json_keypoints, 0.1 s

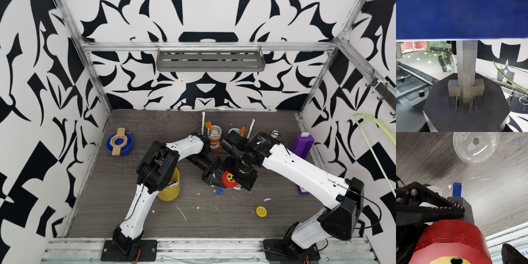R 201 -82 189, 11 14 -99, -59 -79 -17, 79. L 210 -67 154, -63 -77 -7, 77 -63 0, 48. Camera -151 59 883, 64 -1 -77, -1 -100 1
{"right": {"points": [187.9, -97.8, 306.7, 229.7, -42.3, 197.1, 171.6, -120.7, 180.0]}, "left": {"points": [285.7, 25.3, 161.9, 236.0, -88.8, 153.7, 183.5, -45.7, 153.6]}}

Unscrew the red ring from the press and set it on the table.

{"right": {"points": [189.6, -95.9, 307.2, 231.6, -35.8, 199.9, 173.3, -114.3, 179.6]}, "left": {"points": [285.6, 25.0, 163.7, 219.7, -75.8, 156.6, 200.2, -60.0, 156.5]}}
